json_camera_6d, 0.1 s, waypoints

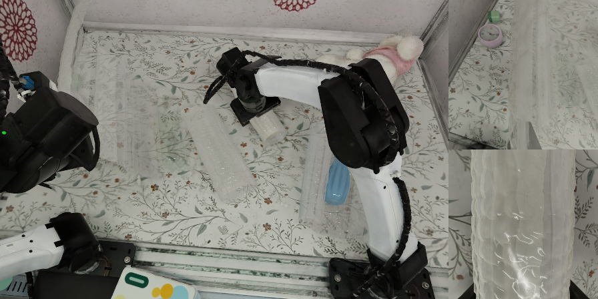R 92 -110 841, 20 9 98, 85 -51 -13, 67. L -264 -15 537, -12 -20 97, 97 -21 7, 5. Camera 692, 0 -52 -85
{"right": {"position": [0.092, -0.110, 0.841], "rotation": [-0.483, -0.857, 0.180, 0.853, -0.507, -0.125], "gripper": 0.067}, "left": {"position": [-0.264, -0.015, 0.537], "rotation": [-0.192, -0.957, -0.219, 0.974, -0.212, 0.073], "gripper": 0.005}}

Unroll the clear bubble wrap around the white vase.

{"right": {"position": [0.092, -0.110, 0.841], "rotation": [-0.486, -0.857, 0.172, 0.853, -0.508, -0.120], "gripper": 0.088}, "left": {"position": [-0.265, -0.014, 0.537], "rotation": [-0.196, -0.956, -0.218, 0.973, -0.218, 0.079], "gripper": 0.000}}
